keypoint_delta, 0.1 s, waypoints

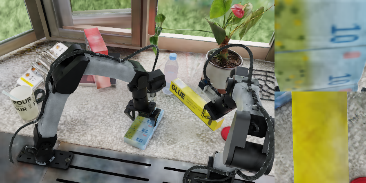R 280 709 637, -29 88 38, 82 2 58, 34. L 39 785 660, 14 99 -9, 88 -16 -44, 93. Camera 833, 1 68 73, 100 -2 0

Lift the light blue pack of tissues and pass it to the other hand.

R500501500510500507489499492 L518503490481512511479492513
